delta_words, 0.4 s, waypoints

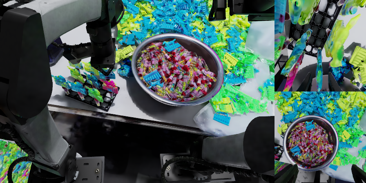R 230 268 366, -2 87 49, 100 0 4, 93. L -83 476 366, 0 100 1, -1 -1 100, 30. Camera 585, 3 86 51, 100 -3 0

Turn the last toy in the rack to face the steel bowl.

R right 0 L down 6 near 1 cw 1 close 1
